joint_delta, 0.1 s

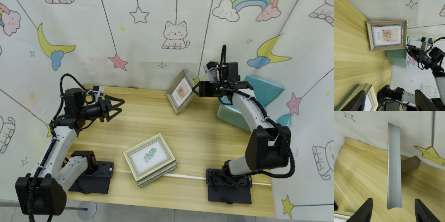R joints 10 85 64 -33 -31 5, 354 -155 186, 40 60 -69, 38 -79 -47, 57. L joints 3 48 30 -20 57 -53, 232 179 208, 47 -82 -34, 11 -32 94, 64. Camera -162 -40 955, 46 3 -89, 7 -100 1

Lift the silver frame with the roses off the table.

R522532480573523529499 L500500500500500500501
